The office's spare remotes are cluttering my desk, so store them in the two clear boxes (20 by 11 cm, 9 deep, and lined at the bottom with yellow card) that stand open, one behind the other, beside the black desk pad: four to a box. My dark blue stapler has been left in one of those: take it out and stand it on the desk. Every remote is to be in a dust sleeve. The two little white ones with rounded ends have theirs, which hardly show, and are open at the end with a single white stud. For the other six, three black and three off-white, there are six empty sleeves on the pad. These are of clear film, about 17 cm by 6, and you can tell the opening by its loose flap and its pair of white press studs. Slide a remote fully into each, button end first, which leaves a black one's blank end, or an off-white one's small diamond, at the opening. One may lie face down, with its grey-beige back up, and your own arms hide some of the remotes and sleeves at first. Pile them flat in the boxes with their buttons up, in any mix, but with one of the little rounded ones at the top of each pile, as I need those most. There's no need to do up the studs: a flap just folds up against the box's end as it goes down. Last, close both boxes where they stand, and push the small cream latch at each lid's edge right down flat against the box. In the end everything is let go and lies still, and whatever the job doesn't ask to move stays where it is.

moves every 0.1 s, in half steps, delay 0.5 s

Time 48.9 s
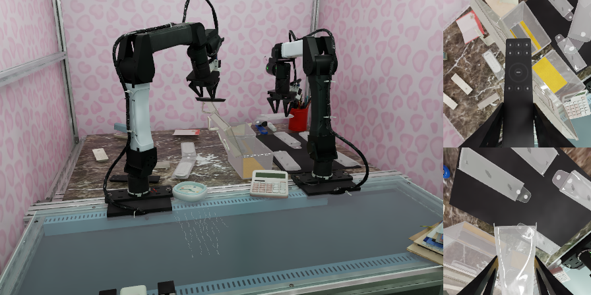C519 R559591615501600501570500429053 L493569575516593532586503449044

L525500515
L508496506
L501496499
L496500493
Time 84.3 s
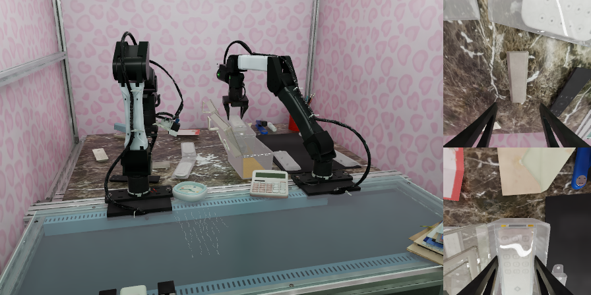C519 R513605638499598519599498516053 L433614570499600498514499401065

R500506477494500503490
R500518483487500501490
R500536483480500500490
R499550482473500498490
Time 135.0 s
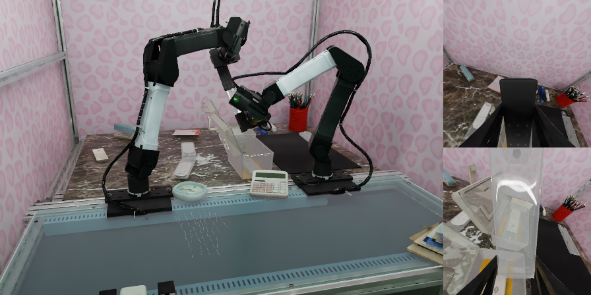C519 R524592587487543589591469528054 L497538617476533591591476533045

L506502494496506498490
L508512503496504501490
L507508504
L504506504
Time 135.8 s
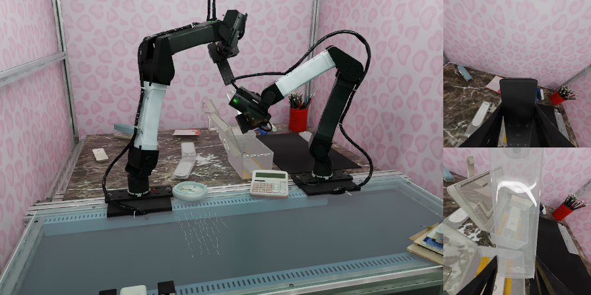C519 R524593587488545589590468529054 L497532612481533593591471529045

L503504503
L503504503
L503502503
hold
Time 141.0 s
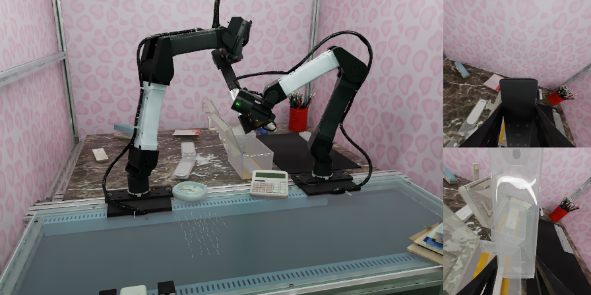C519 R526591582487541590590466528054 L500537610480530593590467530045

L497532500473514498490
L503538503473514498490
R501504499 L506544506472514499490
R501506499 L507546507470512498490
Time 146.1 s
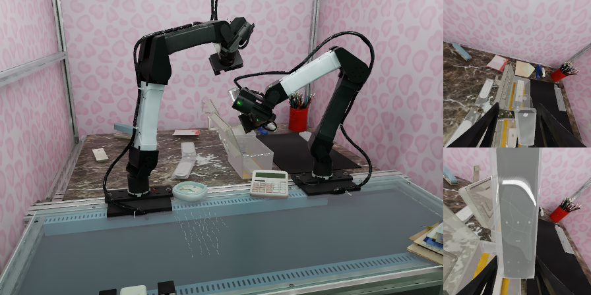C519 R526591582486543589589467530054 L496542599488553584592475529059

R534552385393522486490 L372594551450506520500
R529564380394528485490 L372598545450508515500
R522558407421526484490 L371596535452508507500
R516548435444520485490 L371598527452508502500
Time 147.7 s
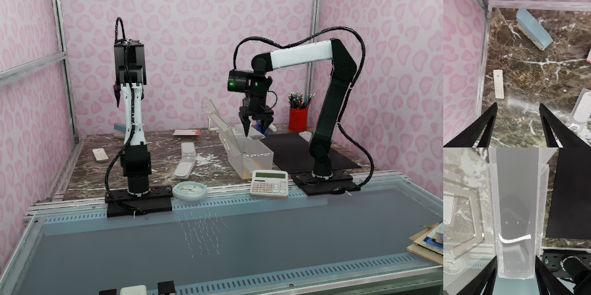C519 R528595555496599514596500527054 L397588614476595520590514541065

L475562485492500483500
L497532500496502487500
L506516506499504493500
L504514504499502493500
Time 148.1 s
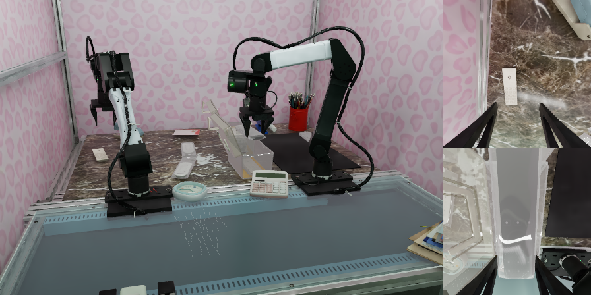C519 R528595555497599514596499527054 L377606606490599509590505543065

L506520500496502493500
L506520500496500493500
L504518499496500493500
L504514496496500496500
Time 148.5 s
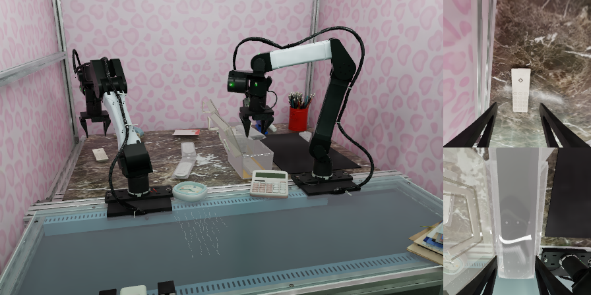C519 R528595555497599514596499527054 L373611604494600507590502544065

L503506494
L502500496
hold
hold
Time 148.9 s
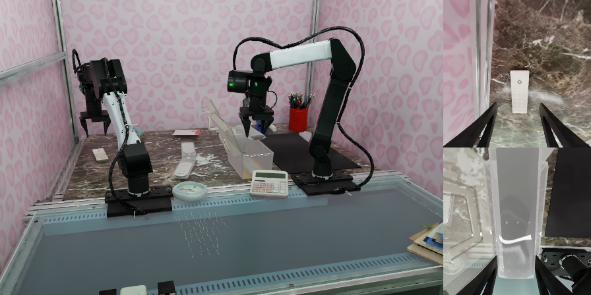C519 R528595555497599514596499527054 L373613604496600506590501544065

hold
hold
R497504497499500501490
R493506493
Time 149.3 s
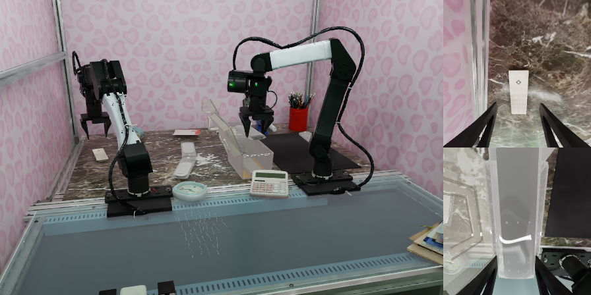C519 R528595555497599514596499527054 L374614604497600505590500544065

R495518489497500503490
R496528484494500503490
R502538479489498500490
R509544475482496495490
R506540480475496494490
R503536489470496492490
R501532504477498494490
R498528513486500497490
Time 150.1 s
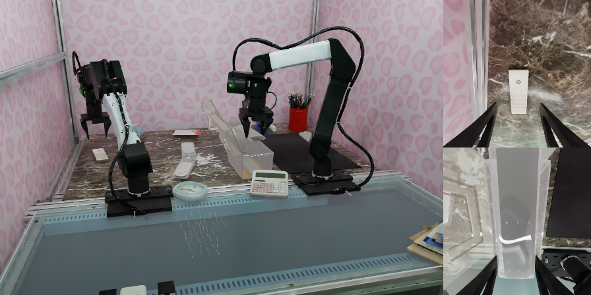C519 R528597554497599512596500527054 L374614604497600505590500544065

R494524514494498500490
R490524515498500504490
R489534508501500504490
R489544503503500506490
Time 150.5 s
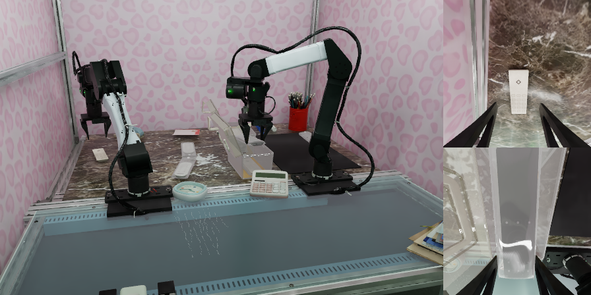C519 R528602554500600502596499527054 L374614604497600505590500544065

R493558501506500503490
R496562498507500504490
R499560499508500503490
R500558497507500502490
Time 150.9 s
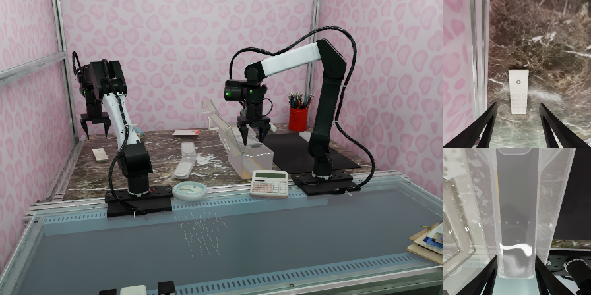C519 R527604557500600500596500527054 L374614604497600505590500544065

R500554497
R503552494
R510546490500502497490
R517542489496502493490
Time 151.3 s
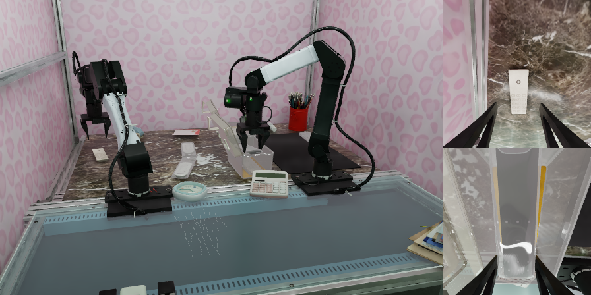C519 R527612557498600502596501528054 L374614604498600505590500544065

R517530489496502493490
R519528488496502493490
R519526488496502493490
R519524488496502493490
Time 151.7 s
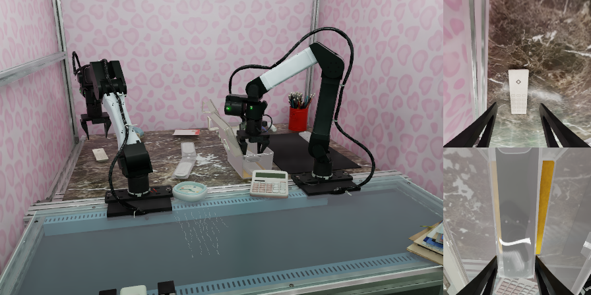C519 R526618557497600505596501528054 L374614604498600505590500544065

R520524489496502493490
R520524489496502493490
R517520489494500494490
R516514488494500494490
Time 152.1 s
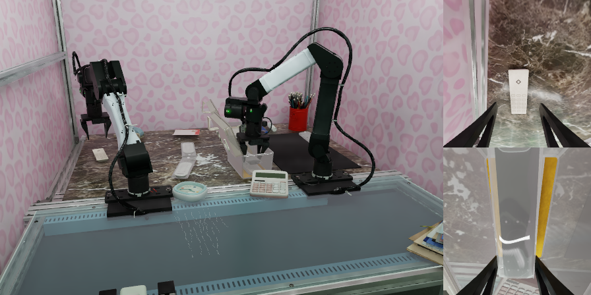C519 R526619557497600505596501528054 L374614604498600505590500544065

R514508489494502494490
R514504489494502494490
R513504490494502494490
R513504490494502494490
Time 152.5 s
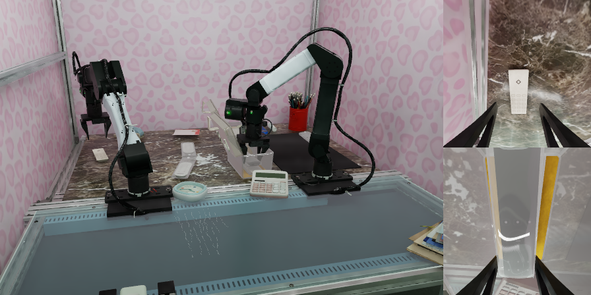C519 R526621557497600506596501529054 L374614604498600505590500544065

R513502490494502494490
R513502490494502494490
R511502492494500494490
R511500492496500496490
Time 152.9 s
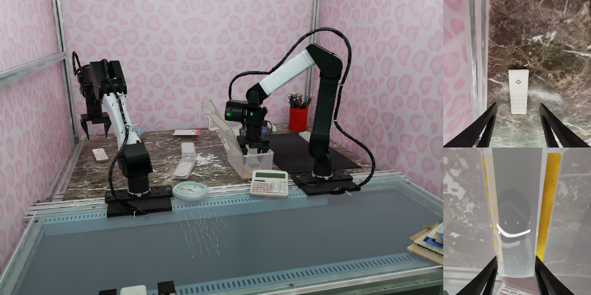C519 R526622557497600506596501529054 L374614604498600505590500544065

R510500493496500496490
R510500493
R506500494
hold
hold
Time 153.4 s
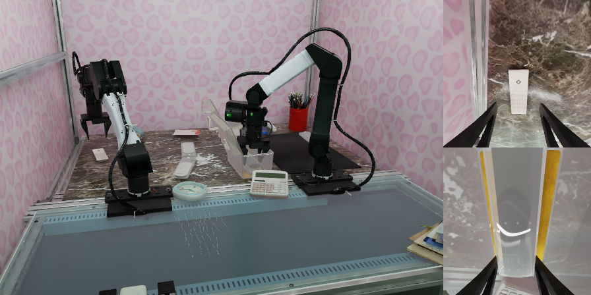C519 R527622556498600505596500528054 L374614604498600505590500544065

hold
hold
hold
R499500501501498501514
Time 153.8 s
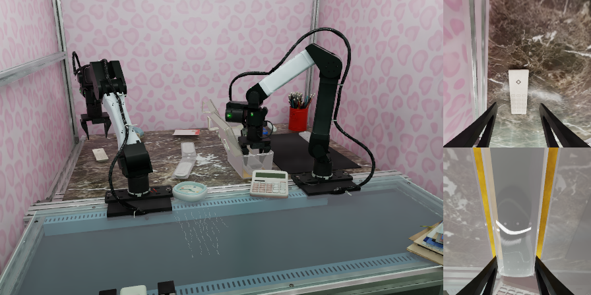C519 R528622556500600504596499528054 L374614604498600505590500544065

R497500503501498501507
R497498503501500501505
R480494517510500507500
R477492519511498509500
R477492519510498510500
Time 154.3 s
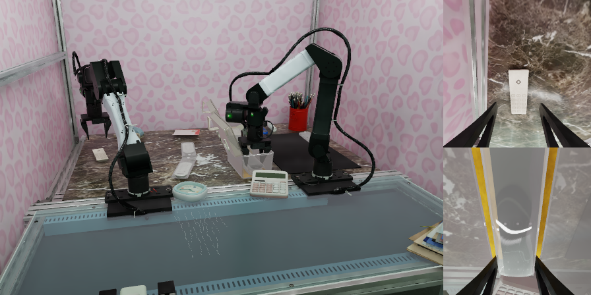C519 R528622555500600503596499528055 L374614604498600505590500544065

R477492519508500509500
R483486517508500506500
R488480511507498504500
R494466508504498502500
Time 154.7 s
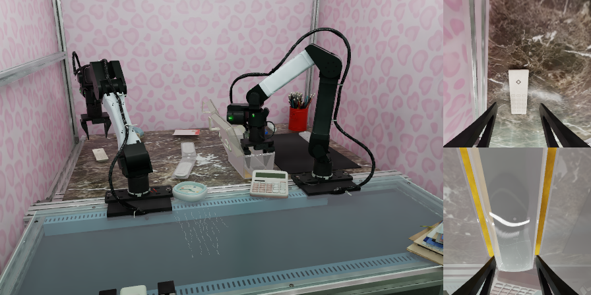C519 R531623553504600499596497528060 L374614604498600505590500544065

R504456504
R510430502502500496500
R516410499500498494500
R511390509501496499514
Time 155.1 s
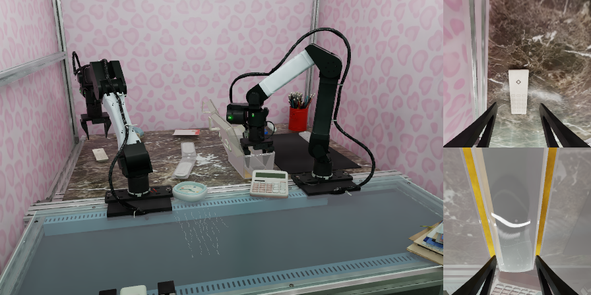C519 R530622554502600501596497527060 L374614604498600505590500544065

R511382517501492501514
R517402558503488506508
R522424598503486509500
R544454630503490509500
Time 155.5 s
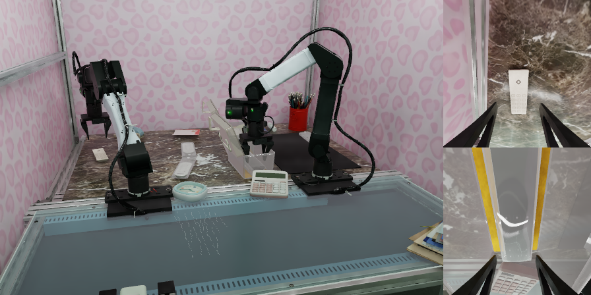C519 R529615554504600501596496528060 L374614604498600505590500544065

R554470640503490509500
R564484639504488507500
R568490634505486509500
R576494629508486509500
